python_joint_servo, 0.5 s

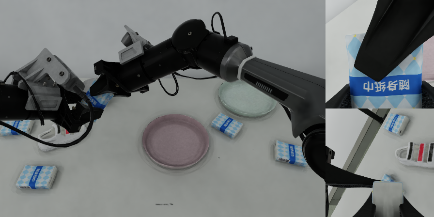R joints 34 126 -115 56 51 -16, 388 157 210, 8 85 -52, 49 -49 -73, 16. L joints 2 85 -49 -71 43 105, 365 178 190, 56 -59 -58, -76 -65 -5, 56. Camera 15 26 527, 71 0 -70, 0 -100 0
right.servo_j([0.589, 2.207, -1.999, 0.971, 0.895, -0.275])
right.gripper.move(0.016)
left.servo_j([0.043, 1.476, -0.860, -1.237, 0.751, 1.835])
left.gripper.move(0.056)

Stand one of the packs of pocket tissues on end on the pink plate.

right.servo_j([0.586, 2.197, -1.992, 0.981, 0.893, -0.287])
right.gripper.move(0.000)
left.servo_j([0.058, 1.452, -0.858, -1.209, 0.766, 1.809])
left.gripper.move(0.078)
